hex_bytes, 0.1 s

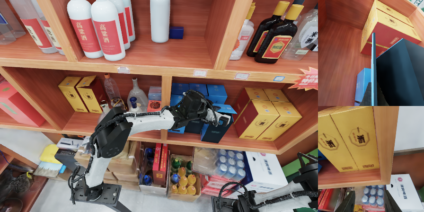R 630 584 246, 6 32 94, 98 16 -11, 42. L 276 482 430, 90 22 37, -6 92 -40, 4. Camera 734, 0 73 68, 100 0 0

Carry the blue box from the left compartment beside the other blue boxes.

8008008008008008008BB7F67F480080D7FE809FFF
